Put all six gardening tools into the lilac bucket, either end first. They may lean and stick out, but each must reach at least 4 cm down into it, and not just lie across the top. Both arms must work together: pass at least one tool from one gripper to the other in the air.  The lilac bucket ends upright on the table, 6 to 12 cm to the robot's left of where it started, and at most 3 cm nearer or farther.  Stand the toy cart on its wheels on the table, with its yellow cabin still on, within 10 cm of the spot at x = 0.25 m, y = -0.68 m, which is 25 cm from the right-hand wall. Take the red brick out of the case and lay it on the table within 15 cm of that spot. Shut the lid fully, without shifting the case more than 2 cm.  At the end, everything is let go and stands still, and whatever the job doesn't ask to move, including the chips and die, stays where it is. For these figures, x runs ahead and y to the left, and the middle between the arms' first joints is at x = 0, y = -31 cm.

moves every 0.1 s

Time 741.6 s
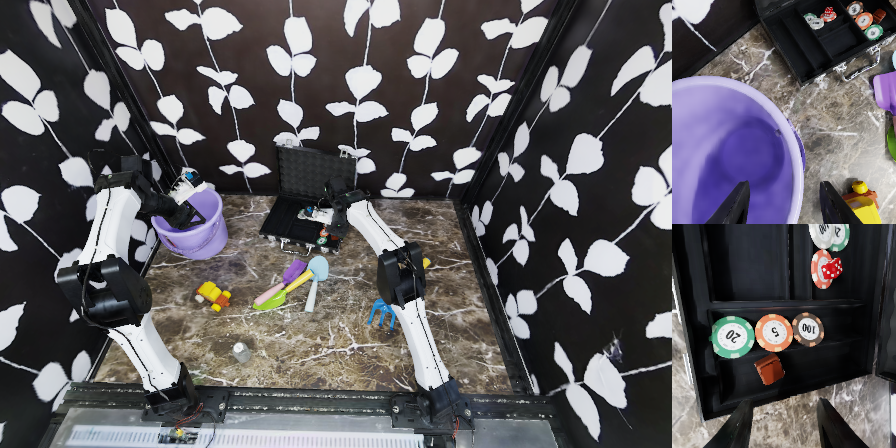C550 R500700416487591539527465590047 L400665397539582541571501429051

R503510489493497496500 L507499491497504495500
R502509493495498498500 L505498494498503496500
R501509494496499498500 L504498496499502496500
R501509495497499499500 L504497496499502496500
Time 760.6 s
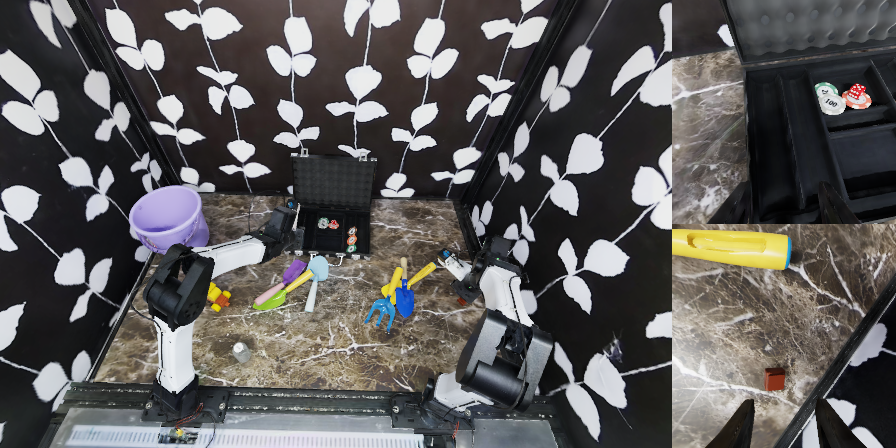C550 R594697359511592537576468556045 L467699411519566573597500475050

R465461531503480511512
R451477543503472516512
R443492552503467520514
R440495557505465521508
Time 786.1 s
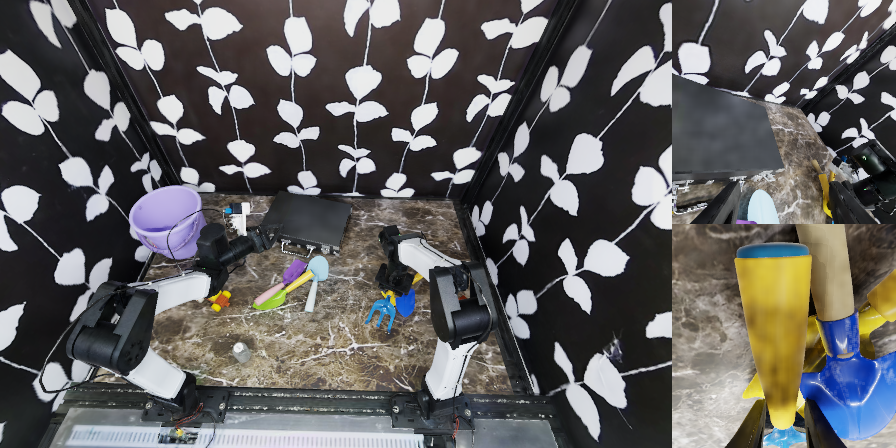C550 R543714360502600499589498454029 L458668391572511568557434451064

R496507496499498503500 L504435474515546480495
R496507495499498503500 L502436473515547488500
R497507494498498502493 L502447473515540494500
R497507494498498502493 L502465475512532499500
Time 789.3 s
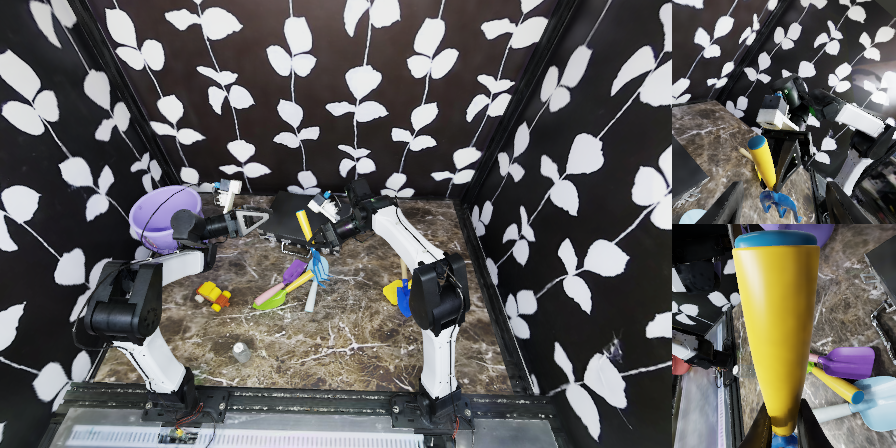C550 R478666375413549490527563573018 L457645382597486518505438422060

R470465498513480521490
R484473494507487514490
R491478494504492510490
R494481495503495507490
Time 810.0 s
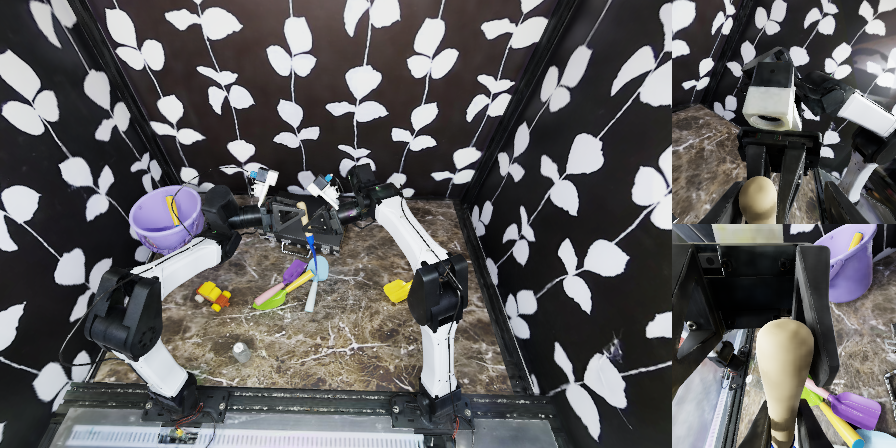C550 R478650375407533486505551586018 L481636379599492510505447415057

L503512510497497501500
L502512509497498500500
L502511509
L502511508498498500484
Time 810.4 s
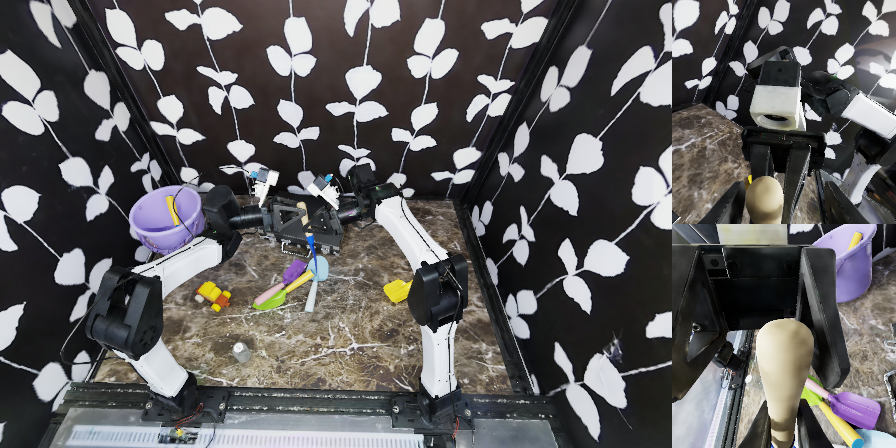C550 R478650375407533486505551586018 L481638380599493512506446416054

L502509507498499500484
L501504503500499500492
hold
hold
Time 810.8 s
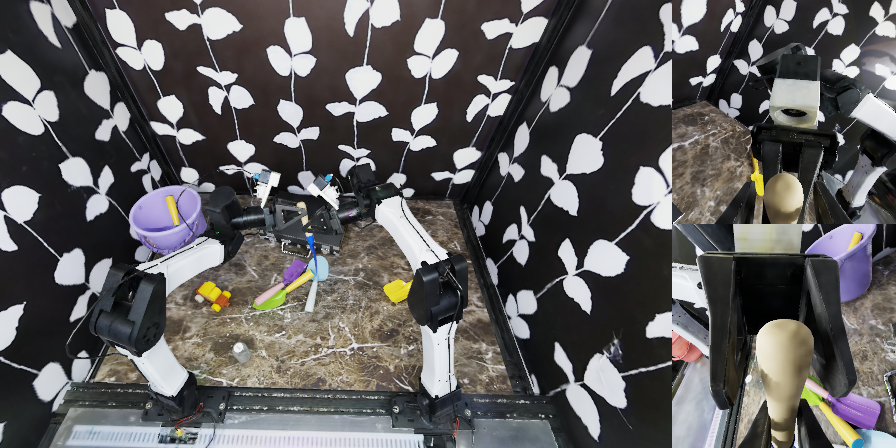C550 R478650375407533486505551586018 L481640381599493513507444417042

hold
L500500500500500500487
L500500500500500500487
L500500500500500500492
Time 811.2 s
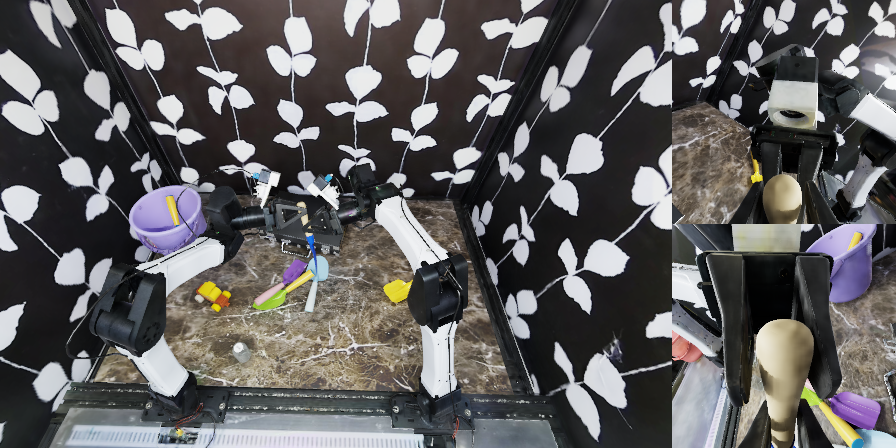C550 R478650375407533486505551586018 L481639381599493513507445417030

hold
hold
hold
L500500500500500500471
L500500500500500500471
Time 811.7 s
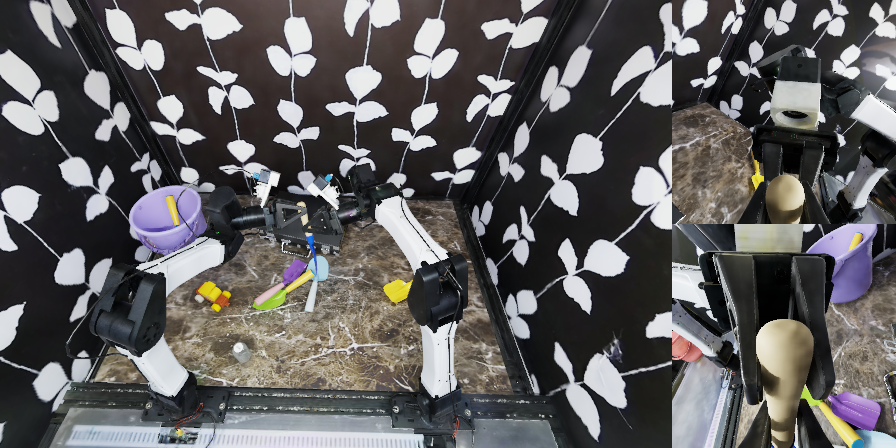C550 R478650375407533486505551586018 L481639382599493513507445417022

L500500499500501500479
L500500499500501500479
L500500499500501500479
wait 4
R500500500500500500539
R500500500500500500539
R500501500500500500529
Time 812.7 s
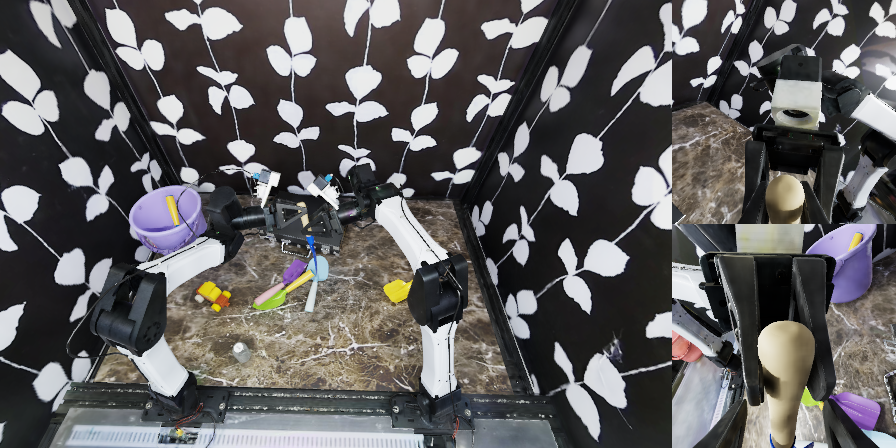C550 R478650375407533486505551586055 L482640382599493513507445417022

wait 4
L500500499
L500501499
R505499500 L493504501498498502490
R511497501 L486507502497496503490
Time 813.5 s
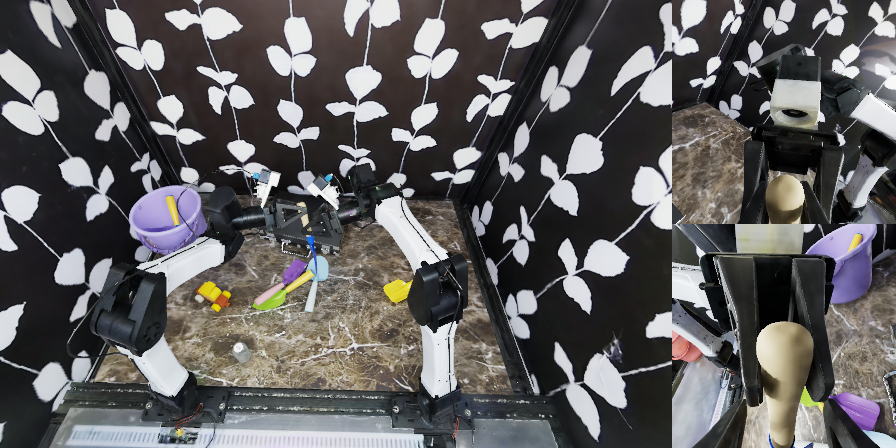C550 R478650375407533486505551586056 L481640382599493513507445417022

R526496502498503498500 L467509506495490507490
R541494505497507497500 L446510510494483510490
R552502504492515494500 L427502516496473513490
R557508499489522490500 L419497519499466516490
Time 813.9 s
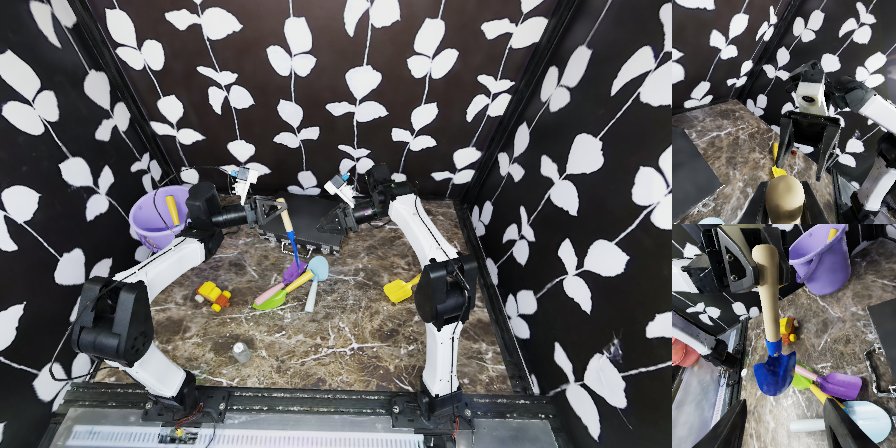C550 R490653378407537493517557581056 L465640387595501531527444422022

R553514493486528487500 L417495522500462518490
R547513495487531486500 L415493525501461519490
R543517500487534485500 L414489527501461520490
R544522505486536484500 L413485525501460520490
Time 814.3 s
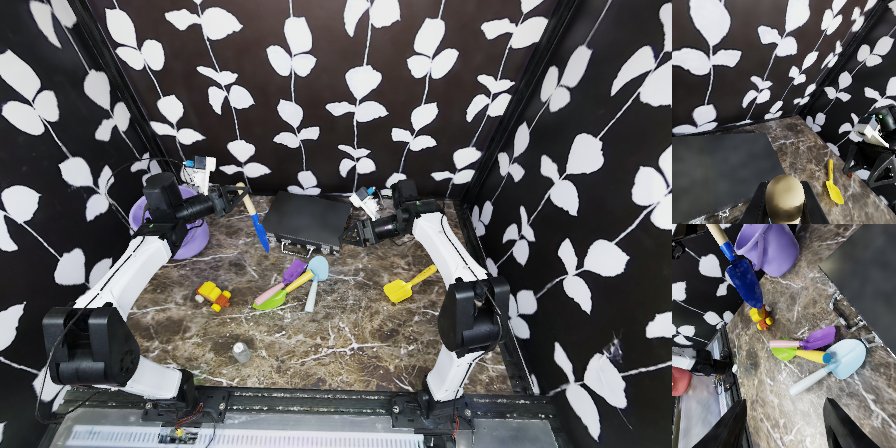C550 R506661374415551512547564560056 L438635398574513566564453438022

R546526507485537483500 L413484522500461519490
R548527508485538483500 L412483520499461519490
R549527506485539482500 L411482518497462519490
R550527505485539482500 L411483518495462519490
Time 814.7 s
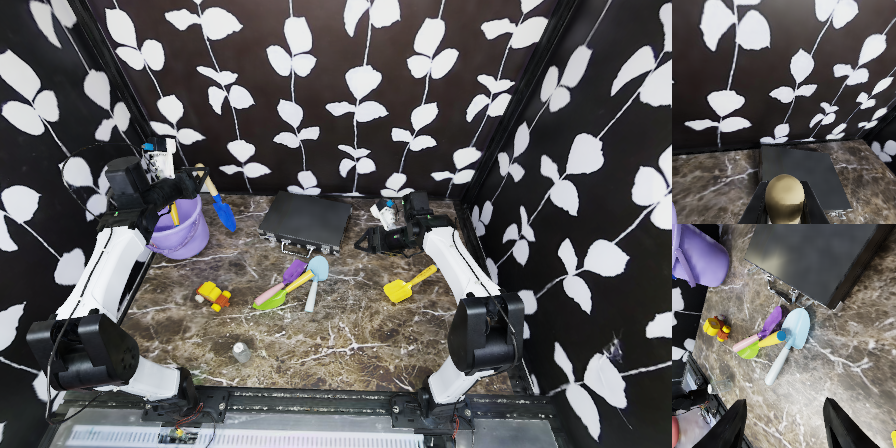C550 R518671374431567527572562531056 L415627405545520587587466463022

R551526504485539482500 L410491520492462518490
R553527503485539482500 L410499520489462517490
R554528501485540482495 L410503518487464517490
R554528498484540481495 L411500515486465517490
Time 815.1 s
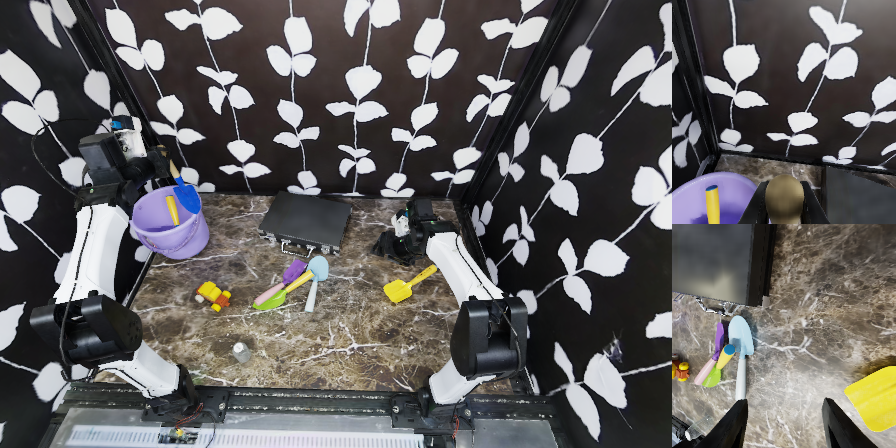C550 R533682375459584535587548487053 L385619415503528596598482502022

R555529496483540481500 L420503514486469516490
R556530495482540481500 L428508514485473514490
R557535494481540481500 L449528512483482508490
R556536494480540481500 L465545511482489504490
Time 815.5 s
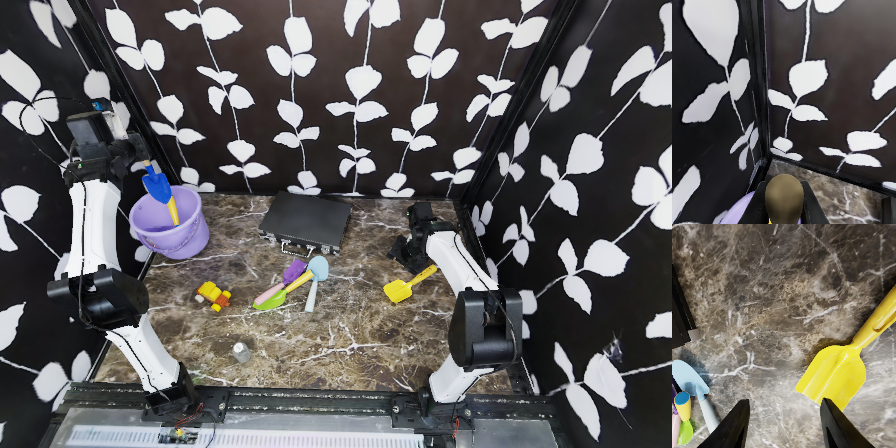C550 R548692373486595528581527448052 L366619424477535591597495526022

R553530495482538481500 L481561506481495499490
R551523496484536481500 L489563505481498498490
R541514496489529484500 L491558504485499498490
R533508495492522487500 L491557504486499498490
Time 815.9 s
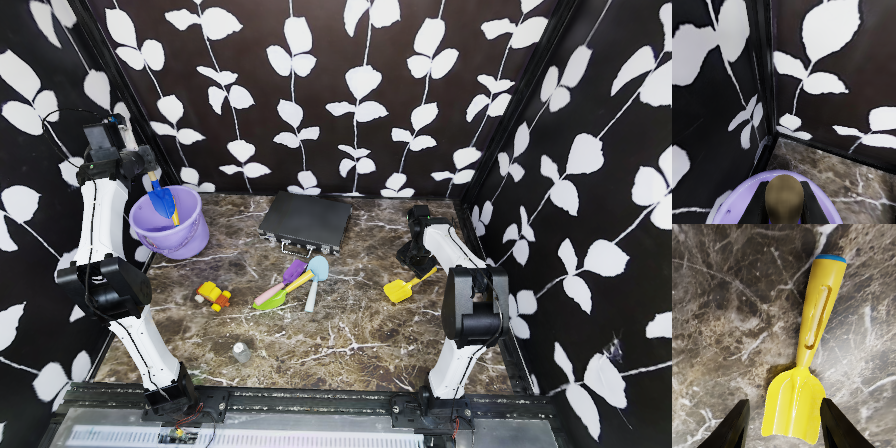C550 R559701373505599514565507424051 L364633427477547585596496528022

R522501494495514491500 L491555505489499499490
R515497496497508494500 L491548506493499500490
R510496497498505495500 L491543505497499502490
R508496497499503496500 L491536505
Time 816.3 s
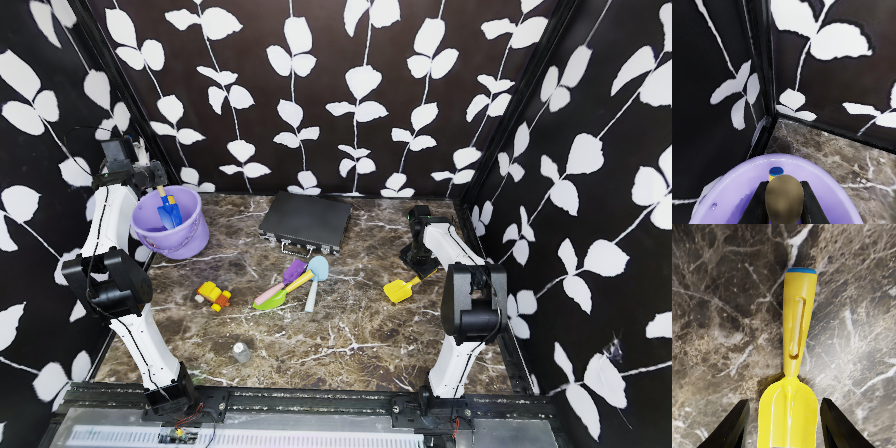C550 R562702372511599510557502418051 L363652428479557579596496528022

R508496497498502496500 L492532503502499503490
R507496497498502497500 L492525501504499504490
R506497498499501497500 L492522499504499504490
R504498498 L493518498505499504490
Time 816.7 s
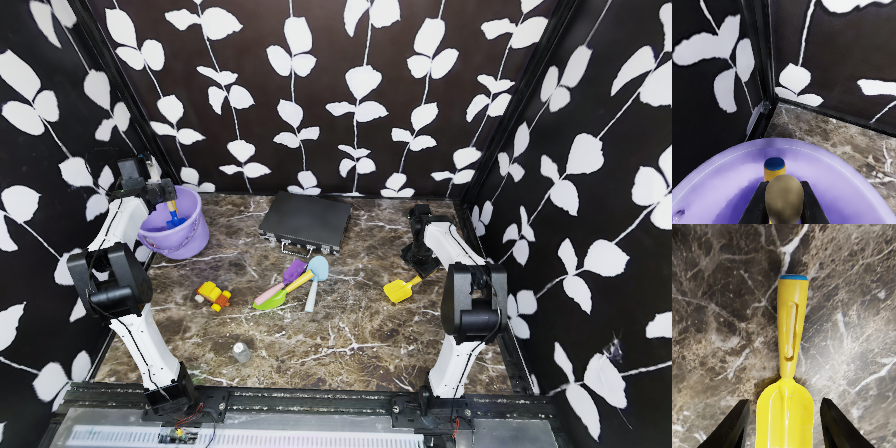C550 R564701372513599509556500417051 L363669428479560577596497528022

R503500498 L493514497505499504490
L494514496504499504490
L494510494502499503490
L495507493501499503490
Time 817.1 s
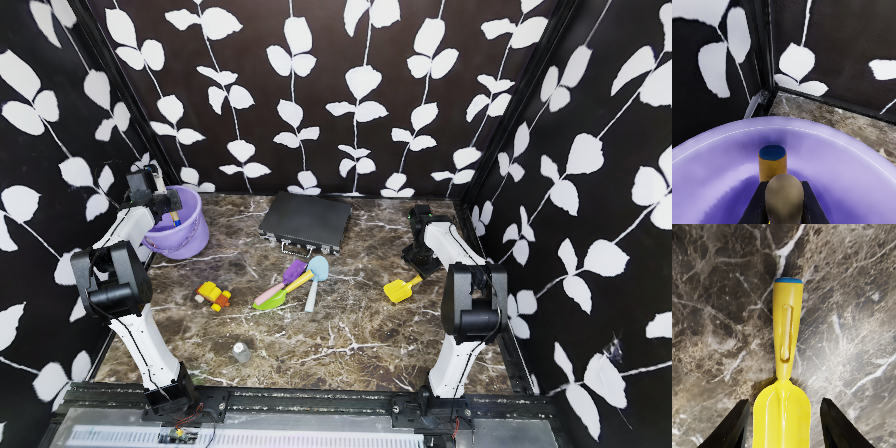C550 R564701372514599509555499417051 L364678427480561577596497528022

L494499494501499503490
L494497494
L495497493
L495497493
L495497493
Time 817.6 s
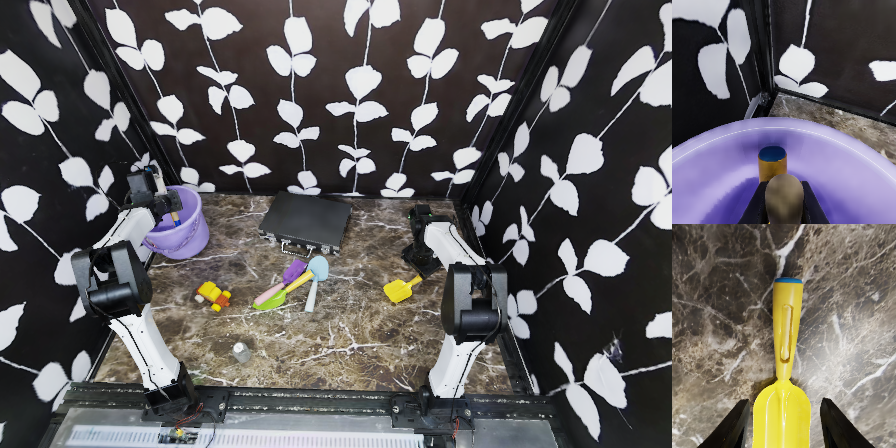C550 R564701372514599509555499417051 L364678428479560578596497528022

L495497493
L495497493
L495498494
L496498495
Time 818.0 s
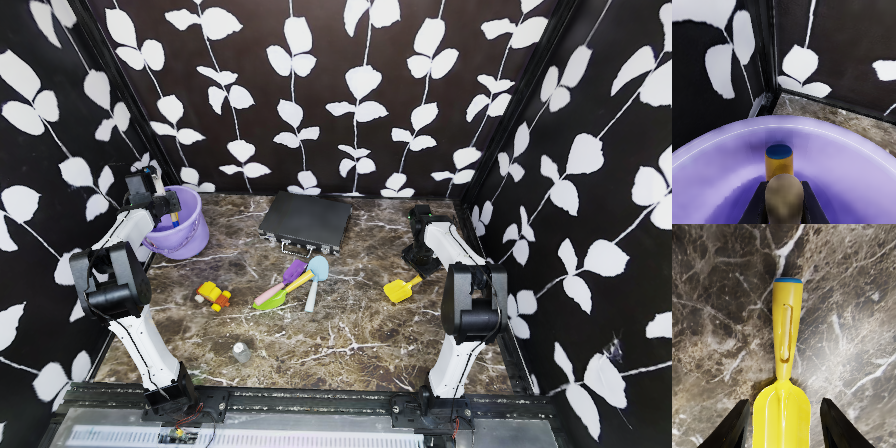C550 R564701372514599508555499417051 L362678427478559578596498529022

L499498497
L501498499
L502498499
L502499499
L502499499
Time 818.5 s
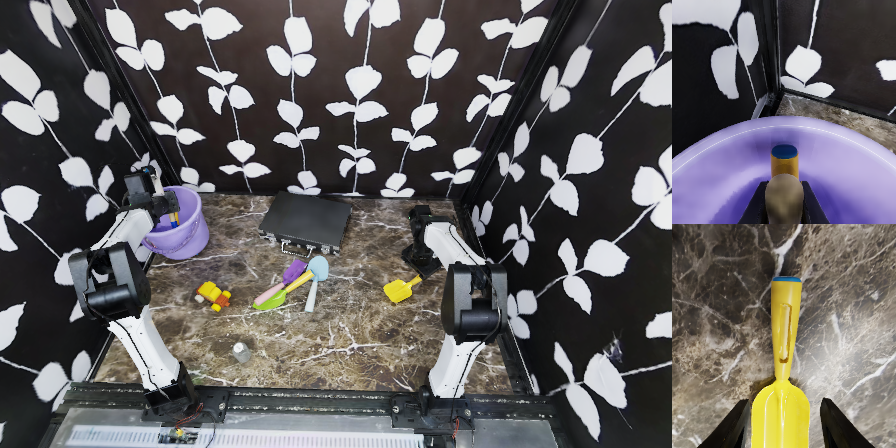C550 R564701371514599508555499417051 L362677426477559577596499529022

L502500500
hold
L502501500
L502501500
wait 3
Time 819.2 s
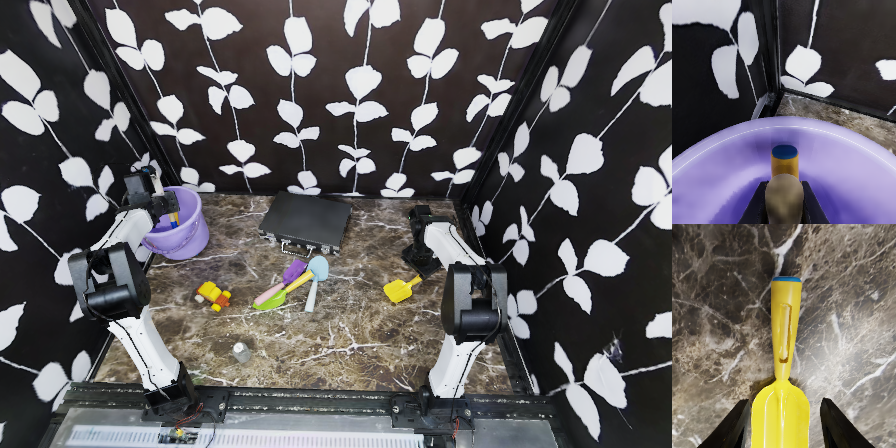C550 R564701371514599508555499417051 L362677426477559577596499529022

hold
hold
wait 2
R500502501499501502500 L500500501500500500527
R502505502498501504500 L500500501500500500527
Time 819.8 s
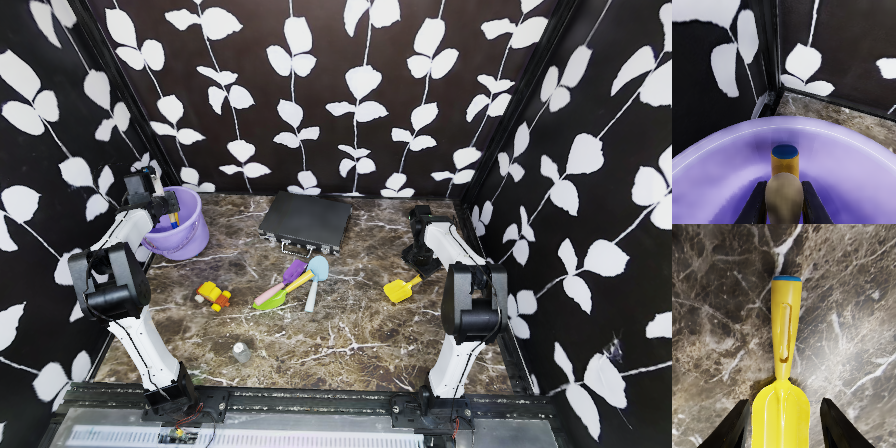C550 R564701371514599508555499417051 L362677426477560577596499529025

R504514504495502508500 L500499501501500500523
R506523507492502511500 L499498502
R504532508491501511500 L500492499
R501536507492500510500 L501487496
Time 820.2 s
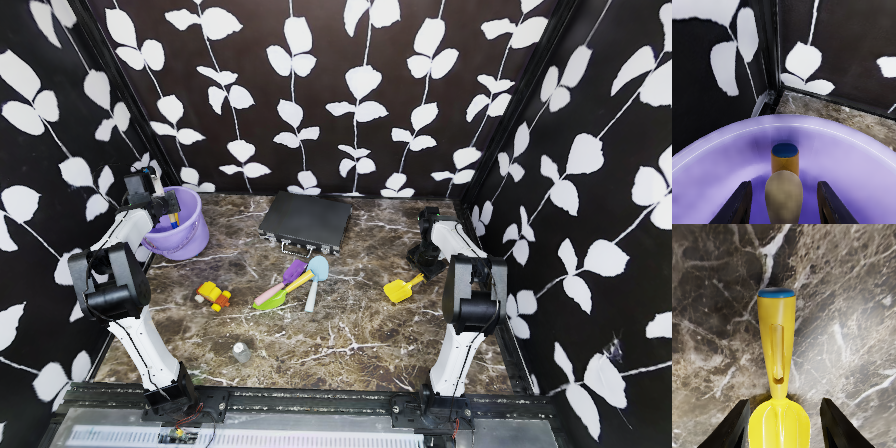C550 R568708372505600501552498415051 L362677425477560577596499529047

R497532505496499507500 L504471489
R496529507499499504500 L507459482
R496524506 L521453475506504495500
R497522503 L533452471510508490500
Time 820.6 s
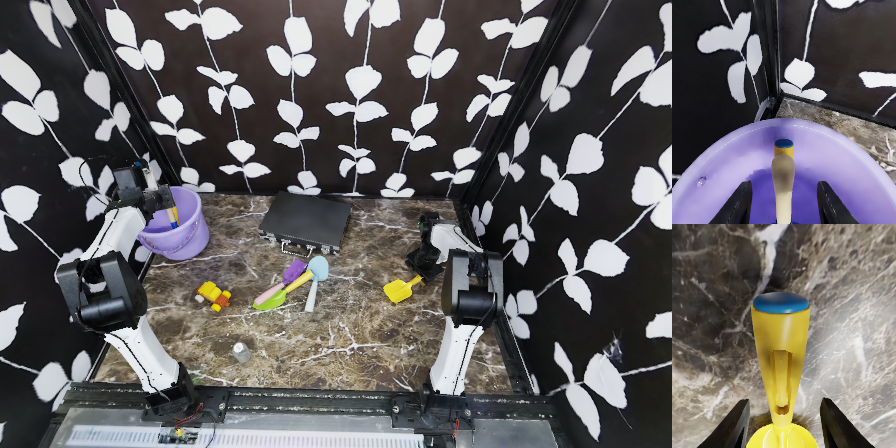C550 R567714373500600500552500415051 L365664419478556580596497528047

R498517502499500501493 L553467470516515482500
R498513502499499501493 L567485473519521475500
R499511502498499501487 L575497479520527471500
R499510501498500501490 L579494485522530470500
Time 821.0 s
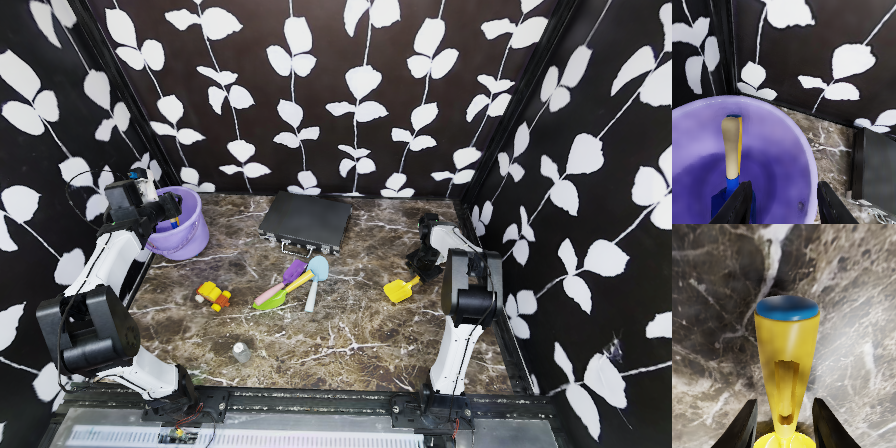C550 R567715373500600501552501415038 L382659407504546589596472510047

R499510500498500501483 L582485486523534470505
R499510500498500500488 L584477484524536470505
R499508500498500500471 L585473480522538472500
R499505500498500500477 L585473477520540473500
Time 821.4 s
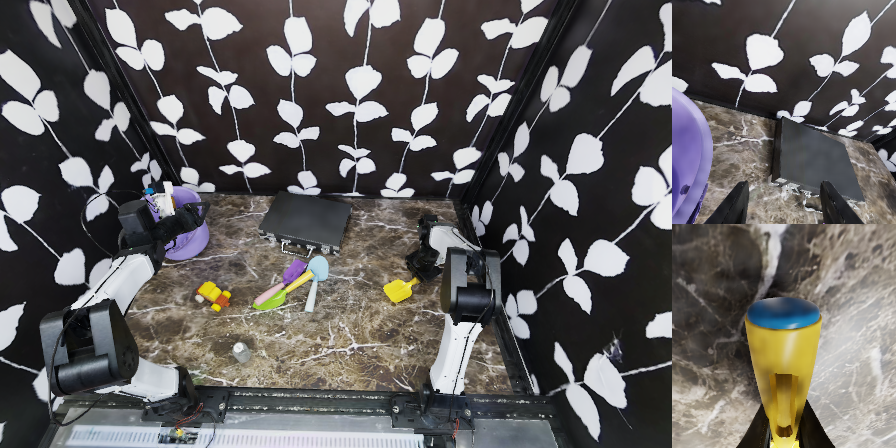C550 R567717373500600500553500415019 L407657401543523587580445475052

R499499500499500500482 L586473473517543476500
R499494500499500500482 L585474469514545478500
R499481500499500500482 L585479467511547483500
R500468500 L584488465507547486500
